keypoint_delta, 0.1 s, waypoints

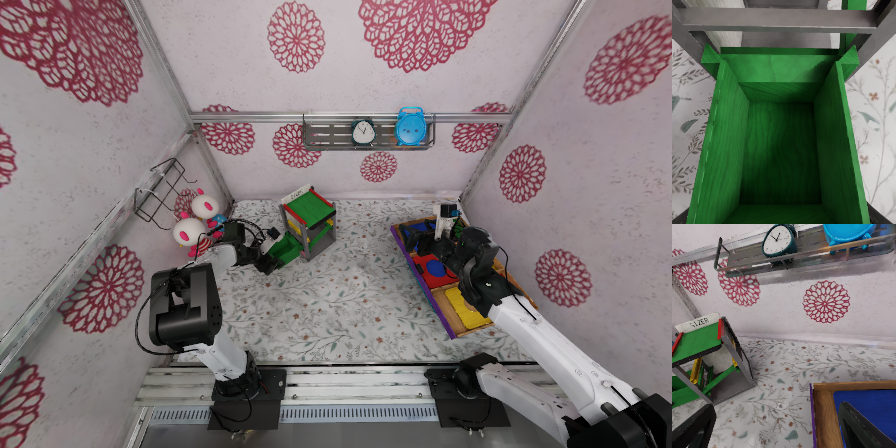R 230 507 416, -41 21 89, 91 20 37, 92. L -230 732 449, 46 77 43, 69 0 -73, 77. Camera 800, 0 77 64, 100 0 0

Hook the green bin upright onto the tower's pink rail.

R500500500 L508502510493500507505500493
